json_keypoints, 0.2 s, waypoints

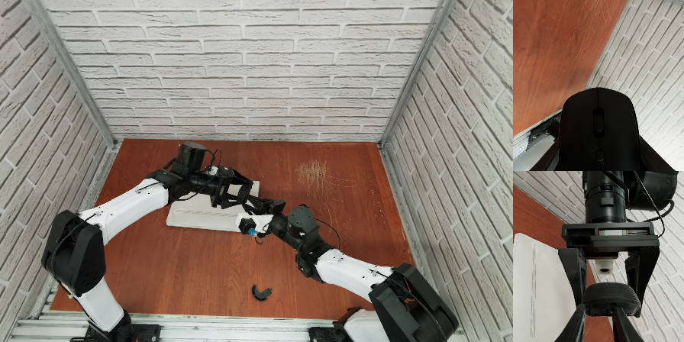R 302 -37 219, 65 76 -5, 47 -34 82, 23. L 341 -25 215, 8 -91 -42, 45 -34 82, 58. Camera -133 -76 900, 63 2 -78, 2 -100 -2
{"right": {"points": [223.6, -128.1, 225.8, 291.4, -29.6, 201.6, 311.7, -44.5, 237.0]}, "left": {"points": [332.2, 84.1, 264.6, 359.2, -37.9, 246.8, 323.8, -11.4, 182.5]}}

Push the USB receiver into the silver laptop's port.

{"right": {"points": [226.9, -125.8, 226.4, 296.5, -28.6, 205.9, 312.9, -40.7, 234.9]}, "left": {"points": [332.1, 83.2, 265.5, 355.9, -37.1, 243.8, 325.7, -14.4, 188.4]}}
